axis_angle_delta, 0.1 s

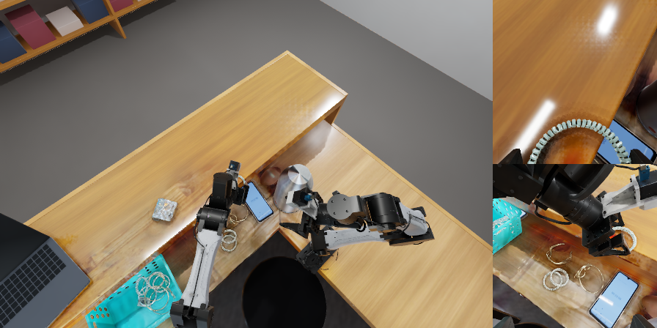R 146 -204 386, 72 47 -52, 54 -84 -1, 79. L 364 -190 232, 38 -65 -65, -86 -51 0, 74. Camera 68 21 1092, 34 -30 -89, -67 -75 0

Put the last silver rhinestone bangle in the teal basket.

right position: 0.0 0.0 0.0; rotation: -0.49 0.87 0.00 0.1; gripper: 7.9
left position: -0.1 -0.1 -0.4; rotation: 1.00 0.01 -0.07 0.4; gripper: 6.4
